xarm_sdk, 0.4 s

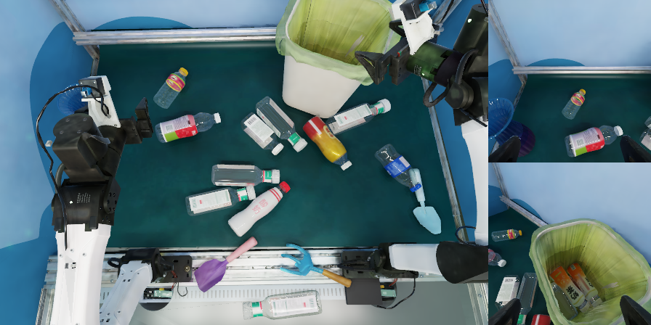R 433 -219 391, 75 53 -40, 62 -77 15, 90. L 339 311 332, 93 2 -36, 2 -100 0, 89. Camera 24 55 878, 31 0 -95, -2 -100 -1
right.set_servo_cartesian([432.9, -219.1, 390.8, 160.1, -64.6, 57.0])
right.set_gripper_position(847)
left.set_servo_cartesian([338.7, 310.7, 331.9, -179.7, -68.8, 0.7])
left.set_gripper_position(842)

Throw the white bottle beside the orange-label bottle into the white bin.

right.set_servo_cartesian([431.4, -218.8, 391.6, 159.6, -64.5, 57.2])
right.set_gripper_position(850)
left.set_servo_cartesian([338.7, 310.6, 331.7, -179.7, -68.8, 0.7])
left.set_gripper_position(847)
